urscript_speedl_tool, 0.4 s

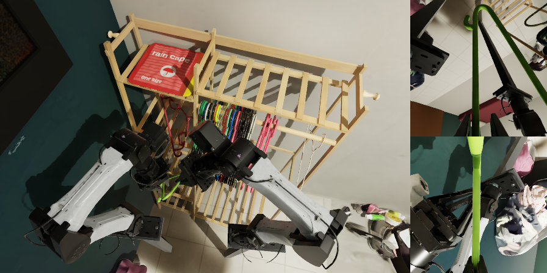R -64 626 225, -67 73 -8, 57 45 -69, 4. L -128 719 241, 28 94 -16, 81 -15 57, 23. Camera 921, 1 86 51, 100 -1 0

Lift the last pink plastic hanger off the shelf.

speedl(in_tool([0.007, 0.017, -0.006, -0.03, 0.03, 0.08]), a=5) # right
rq_move(255) # right
speedl(in_tool([0.117, 0.034, -0.021, -0.09, 0.40, 0.02]), a=5) # left
rq_move(192) # left
